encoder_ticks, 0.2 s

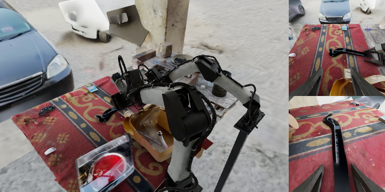R joints 22 153 116 -9 -41 -33, 540 29 15, 24 81 -53, 96 -29 -1, 65. L joints -15 89 61 -9 -12 -9, 447 229 191, 81 1 -59, 1 -100 -1, 65. Camera -166 640 758, 58 -55 -60, -69 -73 0
2297,3785,3371,1944,1576,1668,65,1878,3065,2747,1945,1907,1948,65

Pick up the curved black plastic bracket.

2295,3817,3388,1970,1551,1659,63,1879,3061,2758,1949,1914,1951,65
